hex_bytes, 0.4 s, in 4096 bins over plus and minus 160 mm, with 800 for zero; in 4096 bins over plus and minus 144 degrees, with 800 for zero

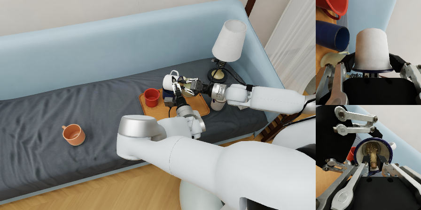R 98 772 639, -88 23 42, 24 -55 80, 21. L 83 777 651, -19 11 98, -23 -97 6, 83. Camera 974, 0 84 55, 100 0 0

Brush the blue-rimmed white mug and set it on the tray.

80380A7F27FF7FE9DDFFF80E7FE80A800800800929
